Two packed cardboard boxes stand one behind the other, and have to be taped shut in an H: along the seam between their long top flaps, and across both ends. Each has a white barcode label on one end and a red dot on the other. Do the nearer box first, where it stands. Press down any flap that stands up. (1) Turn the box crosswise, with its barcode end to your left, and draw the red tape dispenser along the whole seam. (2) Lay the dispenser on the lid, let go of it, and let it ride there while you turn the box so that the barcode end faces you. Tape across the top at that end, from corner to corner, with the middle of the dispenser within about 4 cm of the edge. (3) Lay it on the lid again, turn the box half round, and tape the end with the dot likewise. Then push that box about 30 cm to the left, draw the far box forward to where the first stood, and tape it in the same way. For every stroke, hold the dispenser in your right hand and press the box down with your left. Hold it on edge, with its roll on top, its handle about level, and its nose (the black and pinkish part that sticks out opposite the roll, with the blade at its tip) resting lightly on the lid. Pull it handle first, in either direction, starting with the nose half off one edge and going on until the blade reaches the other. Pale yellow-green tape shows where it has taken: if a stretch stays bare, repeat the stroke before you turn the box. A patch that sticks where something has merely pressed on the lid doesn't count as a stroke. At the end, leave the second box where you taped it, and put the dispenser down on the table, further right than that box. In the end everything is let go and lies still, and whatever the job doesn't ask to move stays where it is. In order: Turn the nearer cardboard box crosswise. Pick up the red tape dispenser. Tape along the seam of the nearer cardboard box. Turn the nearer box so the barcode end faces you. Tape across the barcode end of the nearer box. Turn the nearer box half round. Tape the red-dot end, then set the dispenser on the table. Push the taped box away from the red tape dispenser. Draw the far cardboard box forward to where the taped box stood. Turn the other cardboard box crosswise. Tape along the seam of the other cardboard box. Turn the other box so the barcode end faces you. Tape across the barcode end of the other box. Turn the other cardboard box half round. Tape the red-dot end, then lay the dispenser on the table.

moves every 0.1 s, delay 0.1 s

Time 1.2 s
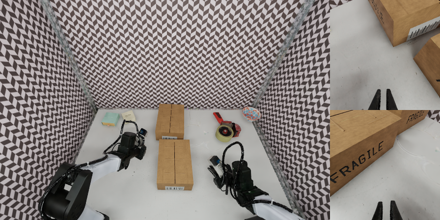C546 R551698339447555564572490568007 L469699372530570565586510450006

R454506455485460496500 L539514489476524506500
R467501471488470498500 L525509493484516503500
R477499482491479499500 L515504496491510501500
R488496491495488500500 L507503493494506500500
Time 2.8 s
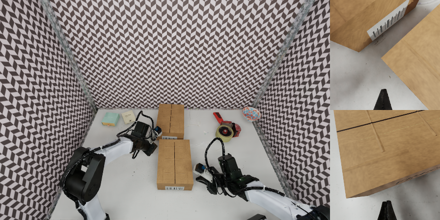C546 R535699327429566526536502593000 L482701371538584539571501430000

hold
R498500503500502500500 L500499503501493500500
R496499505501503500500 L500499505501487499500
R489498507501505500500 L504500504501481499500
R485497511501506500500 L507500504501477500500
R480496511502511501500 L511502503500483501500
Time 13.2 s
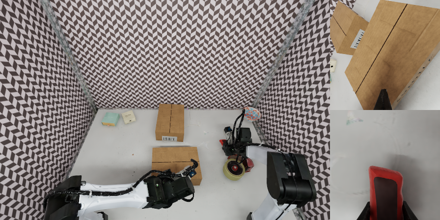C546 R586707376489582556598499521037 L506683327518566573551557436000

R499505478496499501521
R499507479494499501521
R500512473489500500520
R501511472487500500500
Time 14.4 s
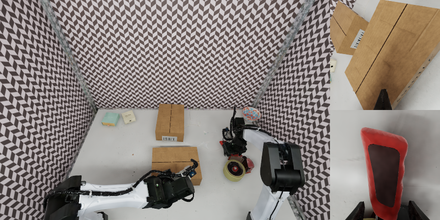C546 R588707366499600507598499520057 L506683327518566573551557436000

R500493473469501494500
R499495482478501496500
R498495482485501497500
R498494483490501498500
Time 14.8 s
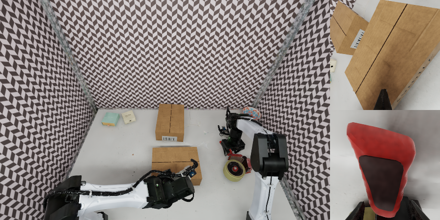C546 R588707365504599485598499520057 L506683327518566573551557436000

R498495482492500499500
R498495484493500500500
R498495486494500500500
R498496486494500500500
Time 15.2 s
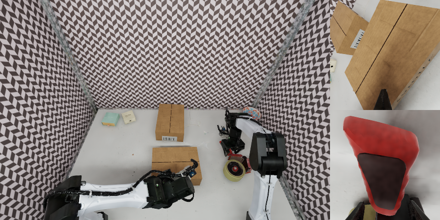C546 R588707364505598481598499520057 L506683327518566573551557436000

R498496489495500500500
R498497492497500500500
R498498496
R499498497
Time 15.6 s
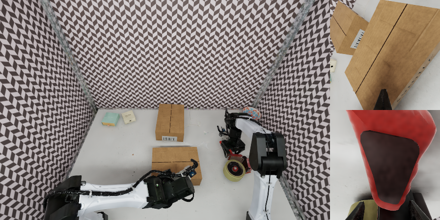C546 R588706362505597478598499520057 L506683327518566573551557436000

R499498497
R499498497
R499498497
R499498497
R499498497
R500498497
R500498497
R500498497
R500498497
R499500500
R499501503
R499504511
R499509520501501500500
R499519524
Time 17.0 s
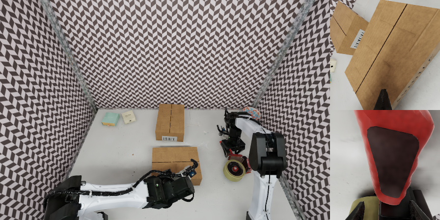C546 R588704363506597476598499520057 L506683327518566573551557436000

R500528525504500501500
R500529518503500501500
R501528516505499501500
R501523514505499501475
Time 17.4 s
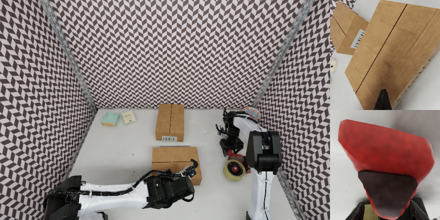C546 R588708364505597474598500519057 L506683327518566573551557436000

R501521511504499501475
R501518511503499501460
R500517511503499501466
R500517511503499501466
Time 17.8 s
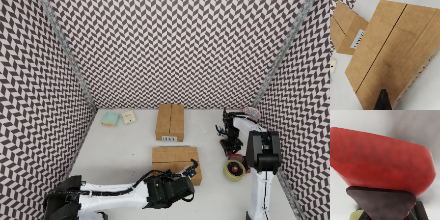C546 R588709365506597475598499519034 L506683327518566573551557436000

R500517511503499501467
R500515509
R501513507502500501490
R500504509
R499496511504500502490
R497485519512500505490
R495475527521500508490
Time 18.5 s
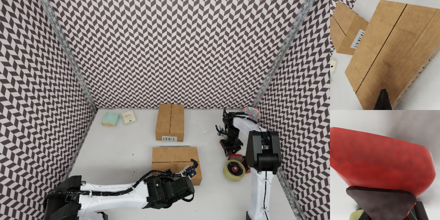C546 R588709365506597475598499519034 L506683327518566573551557436000

R493463531533500513490
R492450537545501517490
R491440537551501520490
R491435538553500522490
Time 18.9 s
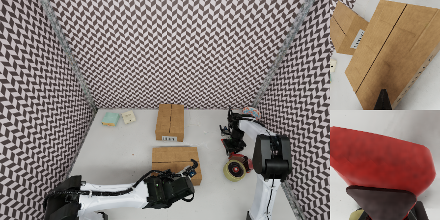C546 R588703365499600493599502516034 L506683327518566573551557436000

R492434535553499521490
R495434532552500520490
R495431530553499520490
R494426530555498520490
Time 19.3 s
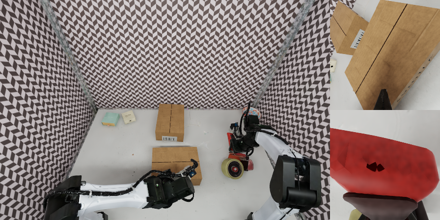C546 R588691363481592534598515514034 L506683327518566573551557436000

R493421527556498521490
R493417523557498521490
R492415517557498520490
R492412511557497519490
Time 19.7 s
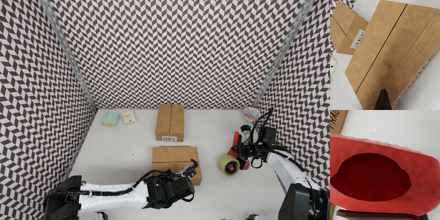C546 R588684361470574560595527515034 L506683327518566573551557436000

R491414505554497517490
R491416499552497515490
R492427500544497509490
R494437500536496504490
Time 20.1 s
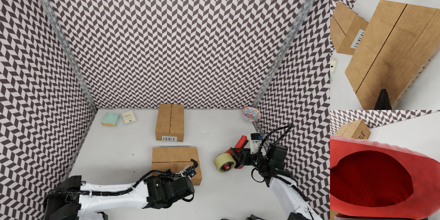C546 R586678356464547580590539517034 L506683327518566573551557436000

R497440507530496499490
R499441510527496497490
R500442512526496495490
R500444512526496495490
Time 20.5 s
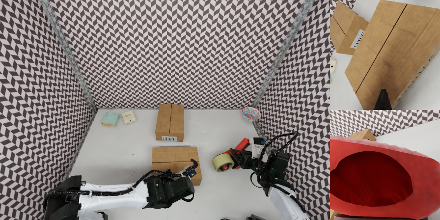C546 R585677354462539584588543519034 L506683327518566573551557436000

R500445512525496495490
R500446511525496494490
R500449511523496494490
R501456511520497494490
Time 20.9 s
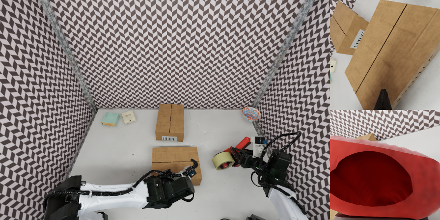C546 R584673354461534586588542523034 L506683327518566573551557436000

R502465511517498494490
R504471510514500495490
R505475510512501495490
R505479508510501495490
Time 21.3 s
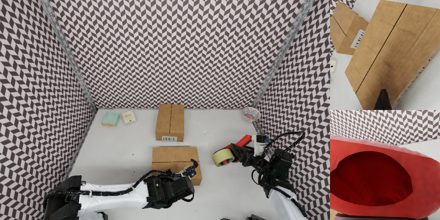C546 R584667355459527587587539529034 L506683327518566573551557436000

R504485506507501496490
R503491504504501497490
R502498502
R502501501
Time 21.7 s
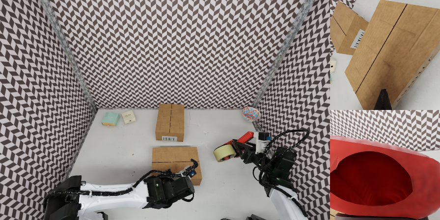C546 R584663356460522589588534532034 L506683327518566573551557436000

R502503501
R502503500
R502503500
R501503500
R501503500
R501502500
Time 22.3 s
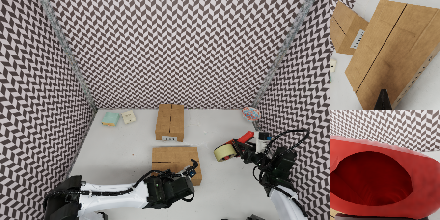C546 R585662357460522589589533532034 L506683327518566573551557436000

R501502500
R500502500
R500502500
R498509497497498500490
R496516493494496500490
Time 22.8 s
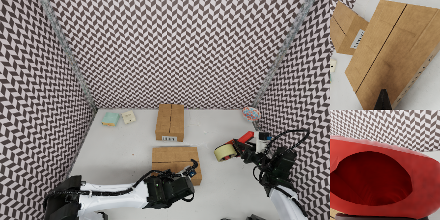C546 R585663357461522589589533531034 L506683327518566573551557436000

R496525489491494499490
R496532486489492499490
R497533488490492500490
R497532491493493500490
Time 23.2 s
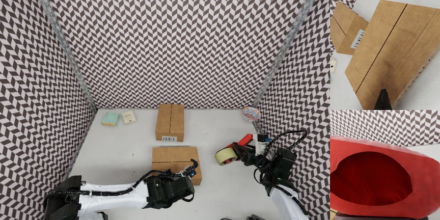C546 R587670355460530586589533530034 L506683327518566573551557436000

R495529494496494501490
R493527494499495502490
R491528493499495503490
R490527491498495504490
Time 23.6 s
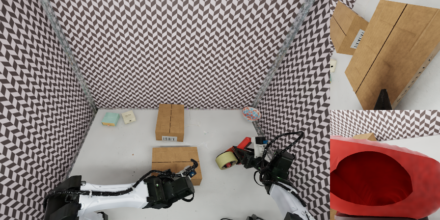C546 R588676355459533585590533530034 L506683327518566573551557436000

R490521491498495504490
R490516491499495504490
R490512491499496504518
R489510490498496504518
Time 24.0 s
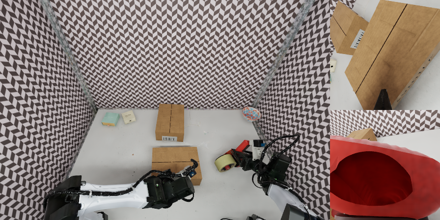C546 R588681355459534585589534530034 L506683327518566573551557436000

R488509489497495505525
R488516486492496506510
R489522479487496507505
R491524472484496506500
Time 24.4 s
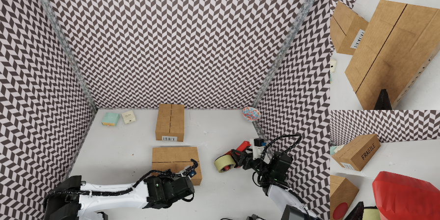C546 R587677355457529585589530535059 L506683327518566573551557436000

R496524461482496502500
R498526453480496497500
R500529445474495485500
R500534440468495474500
